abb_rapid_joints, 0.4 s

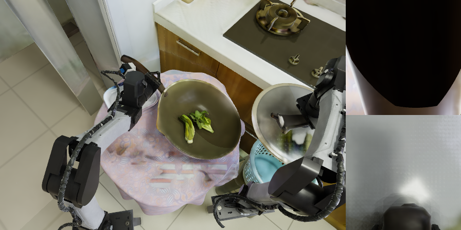R joints -39 87 87 -76 15 41, 212 -474 215, 1 -33 -94, -99 -14 4, 45. L joints -26 109 68 17 3 -61, 490 -3 162, 80 -45 -40, 8 -59 81, 35. Camera 2 -6 843, 42 -5 -91, -15 -99 -1
T_ROB_R: MoveAbsJ [-38.7,87.0,86.6,-76.5,14.5,41.2], vmax, fine, tool0;
T_ROB_R: g_MoveTo 45.5;
T_ROB_L: MoveAbsJ [-26.4,108.7,67.9,17.2,2.8,-60.6], vmax, fine, tool0;
T_ROB_L: g_MoveTo 35.2;

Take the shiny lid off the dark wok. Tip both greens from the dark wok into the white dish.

T_ROB_R: MoveAbsJ [-38.4,87.5,90.2,-75.9,15.9,41.1], vmax, fine, tool0;
T_ROB_R: g_MoveTo 0.0;
T_ROB_L: MoveAbsJ [-24.4,104.0,75.3,4.7,7.7,-55.7], vmax, fine, tool0;
T_ROB_L: g_MoveTo 0.0;
